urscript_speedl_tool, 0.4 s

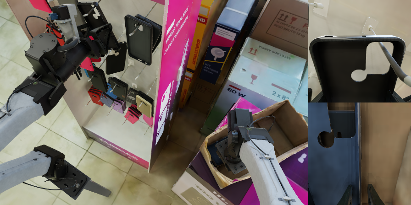R 247 778 161, 10 100 -1, 44 -5 -90, 23. L -155 488 472, 48 3 87, 82 -37 -44, 75. Camera 809, 0 90 44, 100 0 0

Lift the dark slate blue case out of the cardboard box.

speedl(in_tool([0.000, 0.000, -0.001, 0.00, 0.01, 0.00]), a=5) # right
rq_move(206) # right
speedl(in_tool([0.001, 0.000, -0.001, 0.00, 0.00, 0.00]), a=5) # left
rq_move(89) # left
